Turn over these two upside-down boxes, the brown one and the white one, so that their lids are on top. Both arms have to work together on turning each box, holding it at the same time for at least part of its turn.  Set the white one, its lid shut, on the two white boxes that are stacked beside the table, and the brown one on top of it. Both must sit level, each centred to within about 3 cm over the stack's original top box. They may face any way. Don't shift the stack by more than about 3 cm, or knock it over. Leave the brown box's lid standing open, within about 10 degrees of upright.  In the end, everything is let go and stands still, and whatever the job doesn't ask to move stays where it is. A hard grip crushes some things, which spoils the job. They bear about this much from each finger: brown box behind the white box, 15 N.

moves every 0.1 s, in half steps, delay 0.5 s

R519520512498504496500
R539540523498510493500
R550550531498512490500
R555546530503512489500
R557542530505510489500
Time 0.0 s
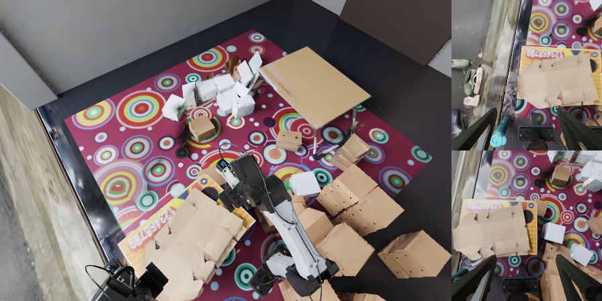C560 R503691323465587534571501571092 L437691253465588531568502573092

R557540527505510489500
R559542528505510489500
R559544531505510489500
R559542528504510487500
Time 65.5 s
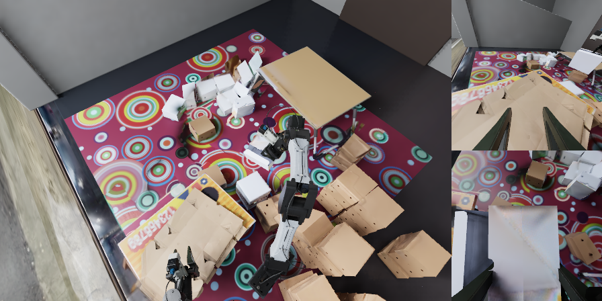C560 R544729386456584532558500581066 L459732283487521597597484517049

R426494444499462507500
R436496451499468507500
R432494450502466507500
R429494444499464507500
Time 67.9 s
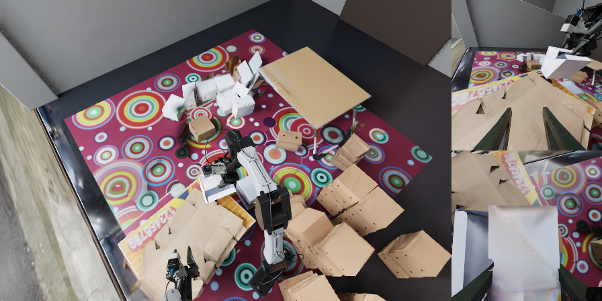C560 R489728347449584481464500593066 L459732283487521597597484517049

R437514456492466503500
R444516463492472503500
R442520459492474500500
R448520462492478500500
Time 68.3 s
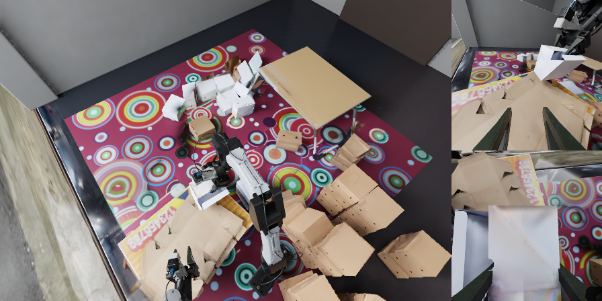C560 R479728341453584473449499586066 L459732283487521597597484517049

R445522462492480500500
R464520471492486500500
R474528478490492499500
R477532484492496500500
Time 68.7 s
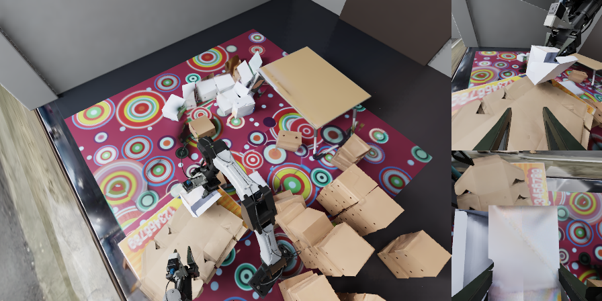C560 R471728335457584466436499577066 L459732283487521597597484517049

R477536481490498499500
R482538478487498496500
R492540479486500495500
R495542485486502495500
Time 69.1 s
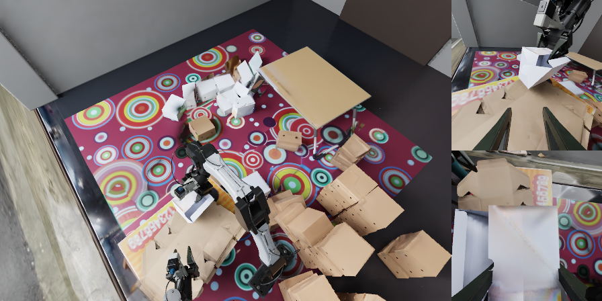C560 R464729330460584462429498571066 L459732283487521597597484517049

R498544484484502493500
R500542483486502495500
R498544484486502495500
R500540483486502495500
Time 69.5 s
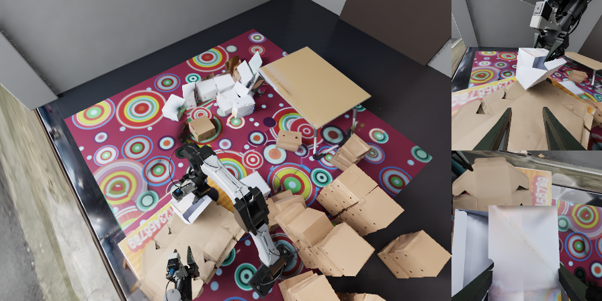C560 R461731330460584463428495569066 L459732283487521597597484517049

R498530484486502495500
R500526483486502495500
R498524484486502495500
R498524482486500495500
